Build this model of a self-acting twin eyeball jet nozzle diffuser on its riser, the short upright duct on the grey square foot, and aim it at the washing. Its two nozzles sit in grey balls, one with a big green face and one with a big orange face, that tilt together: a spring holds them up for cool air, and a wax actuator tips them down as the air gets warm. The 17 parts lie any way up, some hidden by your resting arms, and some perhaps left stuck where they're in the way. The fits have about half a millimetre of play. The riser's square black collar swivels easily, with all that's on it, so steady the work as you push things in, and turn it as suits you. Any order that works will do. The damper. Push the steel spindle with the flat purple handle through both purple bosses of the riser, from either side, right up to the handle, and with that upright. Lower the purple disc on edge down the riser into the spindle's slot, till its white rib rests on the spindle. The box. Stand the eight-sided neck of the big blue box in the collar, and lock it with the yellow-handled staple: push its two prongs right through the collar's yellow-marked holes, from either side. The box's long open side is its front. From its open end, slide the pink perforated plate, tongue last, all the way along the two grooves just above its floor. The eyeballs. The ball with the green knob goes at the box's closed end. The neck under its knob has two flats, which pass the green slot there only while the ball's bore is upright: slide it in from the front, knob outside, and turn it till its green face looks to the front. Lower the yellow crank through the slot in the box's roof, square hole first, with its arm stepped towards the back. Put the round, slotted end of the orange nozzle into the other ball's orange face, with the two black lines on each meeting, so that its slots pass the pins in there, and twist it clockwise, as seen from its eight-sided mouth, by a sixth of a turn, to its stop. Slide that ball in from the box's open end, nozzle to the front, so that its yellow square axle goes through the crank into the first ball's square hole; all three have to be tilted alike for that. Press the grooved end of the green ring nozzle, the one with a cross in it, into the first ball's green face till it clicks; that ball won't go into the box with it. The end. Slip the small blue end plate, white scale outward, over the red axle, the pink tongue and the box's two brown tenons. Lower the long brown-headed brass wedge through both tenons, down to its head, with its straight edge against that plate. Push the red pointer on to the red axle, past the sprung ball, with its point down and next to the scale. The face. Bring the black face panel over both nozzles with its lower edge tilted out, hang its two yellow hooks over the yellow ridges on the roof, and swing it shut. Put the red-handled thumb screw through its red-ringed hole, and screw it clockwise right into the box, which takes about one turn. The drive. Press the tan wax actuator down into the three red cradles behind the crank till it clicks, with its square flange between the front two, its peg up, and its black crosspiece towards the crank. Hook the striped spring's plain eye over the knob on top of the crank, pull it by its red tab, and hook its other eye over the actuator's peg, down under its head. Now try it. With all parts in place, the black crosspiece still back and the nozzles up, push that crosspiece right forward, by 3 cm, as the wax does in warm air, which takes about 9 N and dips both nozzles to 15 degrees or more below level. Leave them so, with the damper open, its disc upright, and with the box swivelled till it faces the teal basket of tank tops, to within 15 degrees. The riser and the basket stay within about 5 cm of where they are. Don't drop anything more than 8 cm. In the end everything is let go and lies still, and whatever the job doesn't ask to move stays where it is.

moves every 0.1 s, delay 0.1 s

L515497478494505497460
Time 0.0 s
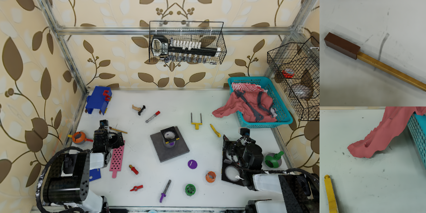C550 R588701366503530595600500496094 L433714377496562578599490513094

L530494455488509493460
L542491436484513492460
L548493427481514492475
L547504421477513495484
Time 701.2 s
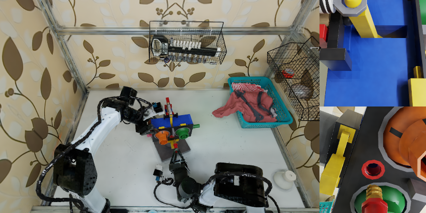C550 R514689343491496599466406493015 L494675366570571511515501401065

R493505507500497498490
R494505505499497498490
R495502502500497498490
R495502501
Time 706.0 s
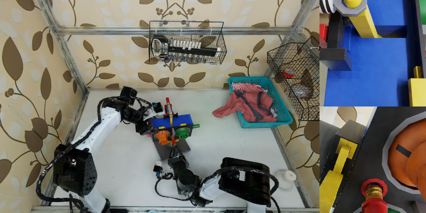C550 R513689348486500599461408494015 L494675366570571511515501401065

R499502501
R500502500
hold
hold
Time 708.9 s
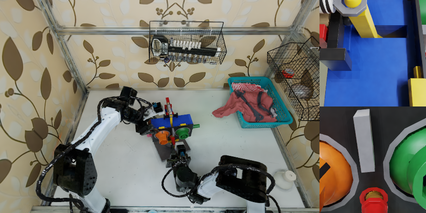C550 R512690351487502599597519512015 L494675366569571511515501401065

R500498503489500585490
R501498503489500584490
R501498502489500584490
R501498502489500583490
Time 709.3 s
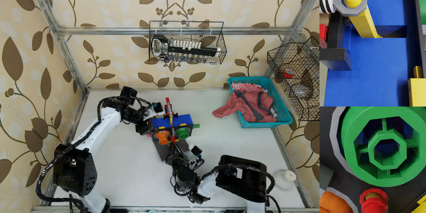C550 R512690352486502599544590504015 L494675366569571511515501401065

R502498502489501583490
R502498502489501583490
R502498501492501560490
R501499501495500536490
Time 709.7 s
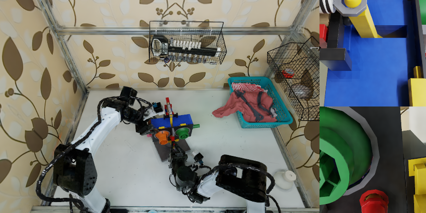C550 R511690352485502599477597495015 L494675366569571511515501401065

R501499501498500518490
R501499503499501508490
R500500500500500500490
R500500500500500500490
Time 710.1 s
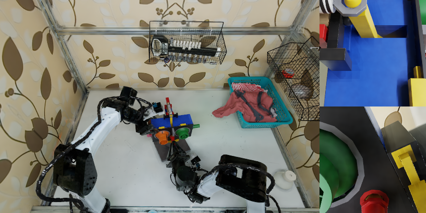C550 R511690352485502599456589492015 L494675366569571511515501401065

hold
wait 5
R500500500500500499514
R500500500500500499511
R500500500500500499509
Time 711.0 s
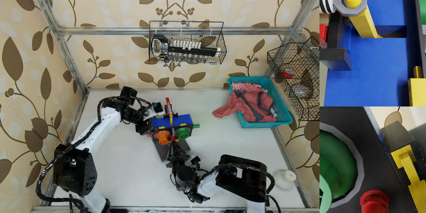C550 R511690352485502599456589492021 L494675366569571511515501401065

hold
R501501500503500476500
R501501500507500452500
R501501500509500434500
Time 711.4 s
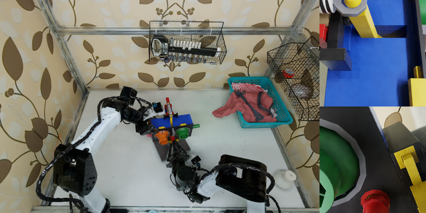C550 R511690352485501599464593493026 L494675366569571511515501401065

R501502500510501425500
R501502500510501421500
R501502500511501419500
R501502500511501418500
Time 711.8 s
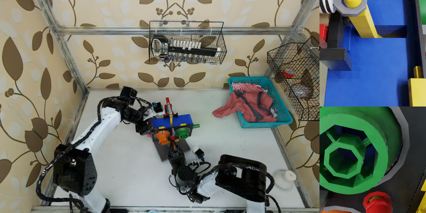C550 R512690352486501599530595503026 L494675366569571511515501401065

R501502500511501417500
R501502500511501417500
R501502499511501418500
R501502499511501418500
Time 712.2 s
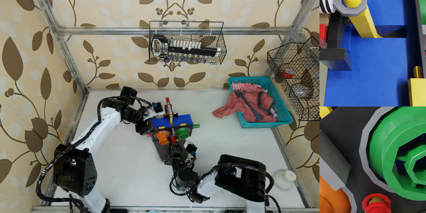C550 R512690352487501599588546512026 L494675366569571511515501401065

R501502499510501418500
R501502499510501418500
R501502499510501418500
R501502499511501418500
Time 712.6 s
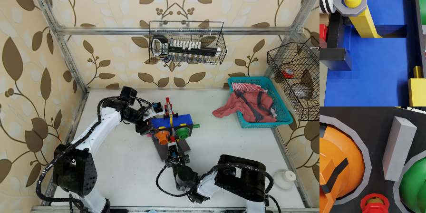C550 R512690352487500599594469512026 L494675366569571511515501401065

R501501499511501418500
R501501499511500418500
R501501499511500419500
R501501499511501420500
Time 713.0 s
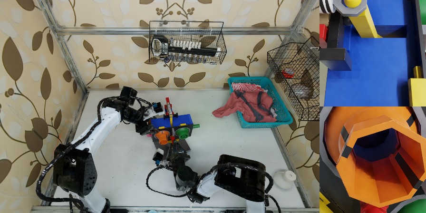C550 R512689352486499599544410505026 L494675366569571511515501401065

R501501499511501420500
R501501499508500442500
R501500499505500464500
R502500499502500482500
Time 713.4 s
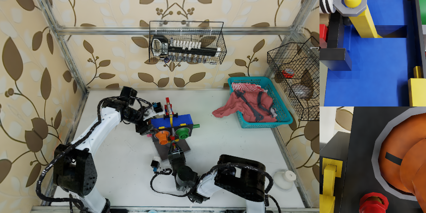C550 R512689352486499599477403496026 L494675366569571511515501401065

R502500499501500492500
R502500499500500496500
R502501499
hold
